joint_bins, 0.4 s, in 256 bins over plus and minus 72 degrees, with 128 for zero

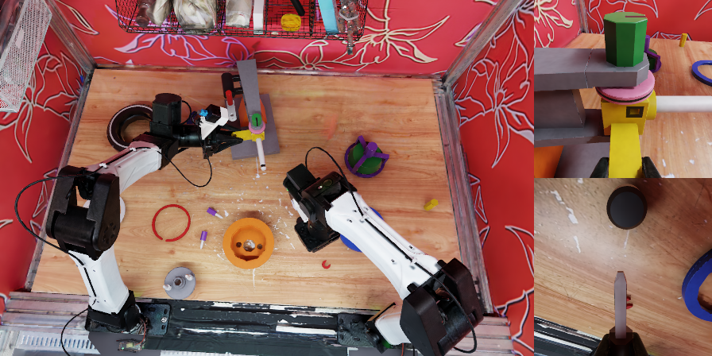R joints 38 94 70 -75 -2 5, 193 -149 93, -13 -8 -99, 53 -85 -1, 13. L joints -11 119 74 9 63 32, 448 65 127, 19 -94 -27, -98 -20 1, 21. Camera 24 -38 890, 38 2 -93, 5 -100 -1

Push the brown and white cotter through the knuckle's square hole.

117 145 142 131 132 100 0 128 128 128 128 128 128 56
